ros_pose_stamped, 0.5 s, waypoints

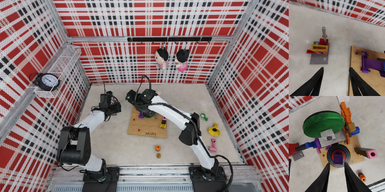R 331 33 197, 45 -15 -88, -42 -91 -6, 36. L 404 258 128, 67 -14 -73, 2 -98 21, 63. Camera -126 56 880, 64 0 -77, -1 -100 0
right_pose: {position: {x: 0.3307, y: 0.0333, z: 0.1968}, orientation: {x: 0.945, y: -0.217, z: 0.244, w: 0.022}}
right_gripper: {position: 0.0361}
left_pose: {position: {x: 0.4043, y: 0.2578, z: 0.1278}, orientation: {x: 0.928, y: 0.049, z: 0.358, w: 0.096}}
left_gripper: {position: 0.0635}

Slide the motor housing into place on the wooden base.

right_pose: {position: {x: 0.3308, y: 0.0332, z: 0.1969}, orientation: {x: 0.944, y: -0.219, z: 0.245, w: 0.019}}
right_gripper: {position: 0.0367}
left_pose: {position: {x: 0.4226, y: 0.2897, z: 0.1198}, orientation: {x: 0.924, y: 0.019, z: 0.381, w: 0.024}}
left_gripper: {position: 0.0642}
